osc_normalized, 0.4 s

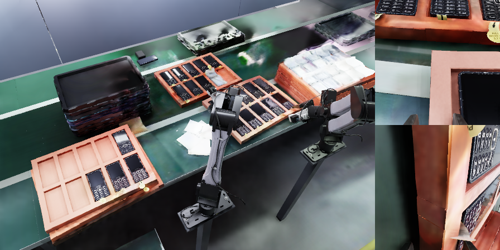R 237 -362 28, 78 8 -62, 62 4 79, 46. L 450 15 36, 79 4 -61, 9 -100 4, 30. Camera -359 584 1004, 59 -31 -75, -47 -88 0

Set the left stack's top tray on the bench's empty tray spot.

[0.011, -0.001, 0.030, -0.005, 0.081, 0.003, -0.04, 0.006, -0.001, 0.016, 0.009, 0.004, -0.003, 0.33]
